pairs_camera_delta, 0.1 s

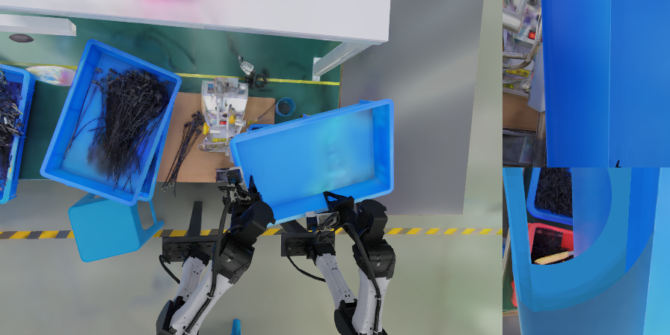R 236 89 905, -35 -53 77, -16 -78 -61, 10. L -19 38 835, 4 -70 71, 97 -14 -19, 35. Camera 1099, 15 9 -98

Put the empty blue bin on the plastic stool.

R: position x=+0 y=+0 z=+0 grip=-10 | L: position x=+0 y=+0 z=+1 rotation rx=+0.0 ry=-0.2 rz=-0.1 grip=-5
